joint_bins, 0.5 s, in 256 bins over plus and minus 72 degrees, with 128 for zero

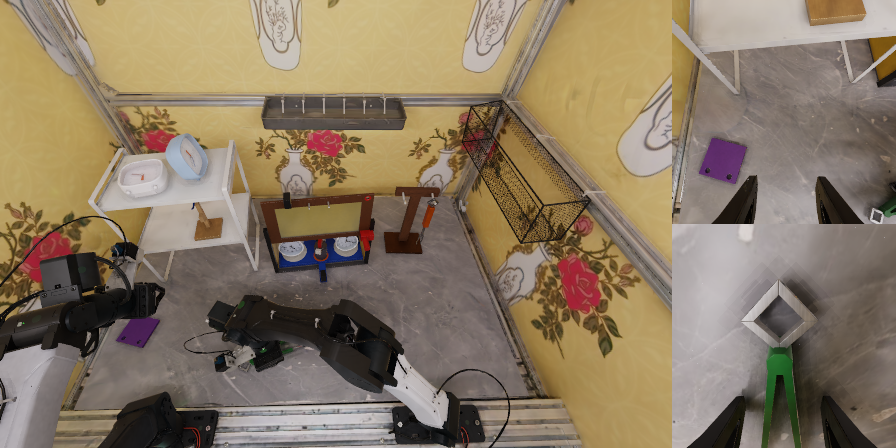R joints 68 131 104 -63 0 -46, 161 100 14, 0 -1 -100, 91 41 0, 54. L joints 15 51 57 -58 9 11, 236 345 215, 62 0 -78, 2 -100 1, 44. Camera -63 -63 801, 65 -2 -76, -2 -100 1

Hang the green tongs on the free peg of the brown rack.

128 128 129 127 127 128 151 128 128 128 128 128 128 122
